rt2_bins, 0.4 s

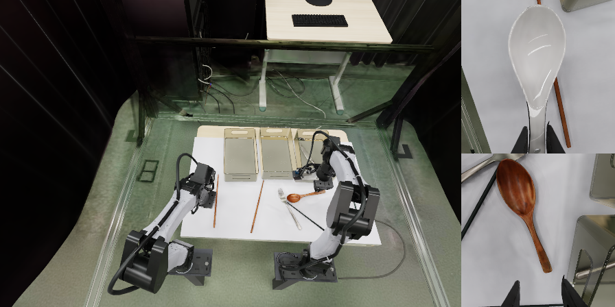R 305 -289 89, 1 1 -100, 100 -3 1, 39. L 226 164 81, 28 -8 -95, -24 -97 2, 16. Camera -154 48 981, 56 2 -83, 4 -100 0

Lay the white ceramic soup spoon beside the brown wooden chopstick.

0 121 133 104 129 133 164 145 127 150 113 128 129 154 255
